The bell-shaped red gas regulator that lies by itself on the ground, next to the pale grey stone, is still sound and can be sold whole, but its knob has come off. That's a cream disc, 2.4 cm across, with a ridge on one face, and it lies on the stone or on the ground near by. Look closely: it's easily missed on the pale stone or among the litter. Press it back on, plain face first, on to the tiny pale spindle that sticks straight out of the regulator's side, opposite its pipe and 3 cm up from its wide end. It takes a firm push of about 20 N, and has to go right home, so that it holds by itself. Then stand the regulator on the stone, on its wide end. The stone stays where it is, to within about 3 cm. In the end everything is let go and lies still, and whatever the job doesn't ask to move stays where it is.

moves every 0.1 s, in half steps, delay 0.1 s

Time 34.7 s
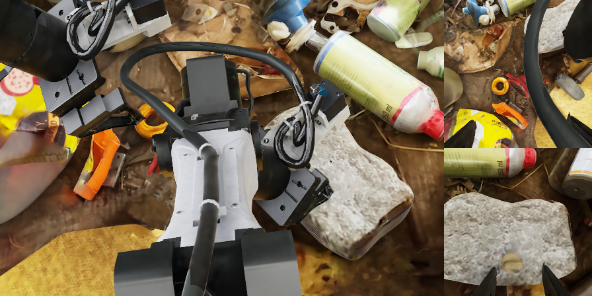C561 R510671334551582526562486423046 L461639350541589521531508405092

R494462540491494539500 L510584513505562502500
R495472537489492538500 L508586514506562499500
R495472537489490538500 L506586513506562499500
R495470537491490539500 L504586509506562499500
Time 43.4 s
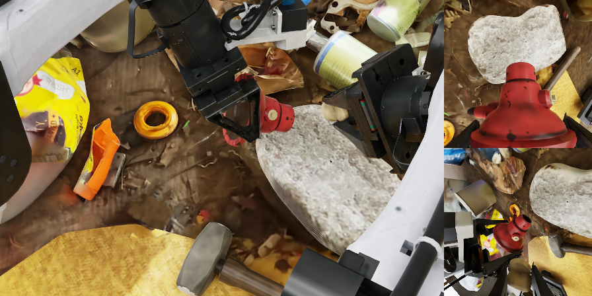C561 R514639338444569547534570437023 L491656347534589470531459414085

R495490502511502515490 L530474489488478497490
R495492504510502513490 L526474490489482496490
R497494503508502512490 L526474490489484496490
R497496503506502513490 L526474490491486495490
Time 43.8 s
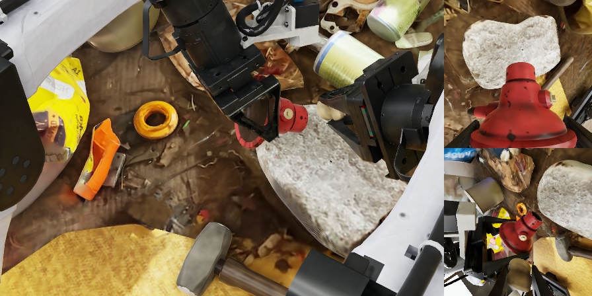C561 R513639339440562550530576442023 L495655346535588468539455420085

R499496503507504510490 L526476490491486495490
R499498503504504509490 L524476489491488495490
R500494500501504508490 L518476492493490494490
R503490501501504506490 L513476494495492494490
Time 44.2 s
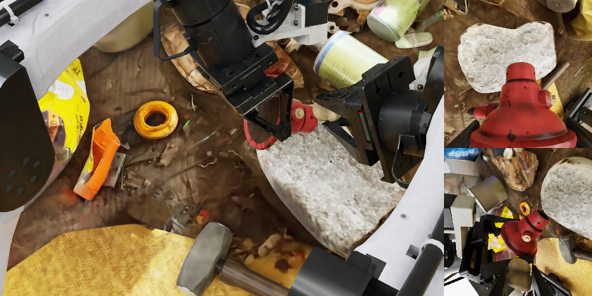C561 R512640339438559552527578444023 L498655345535588467543453423085

R504492500 L509476496497494493490
R504492500 L509476496498496495490
R504492500 L509476496498496495490
R504494500 L509478496499496494490
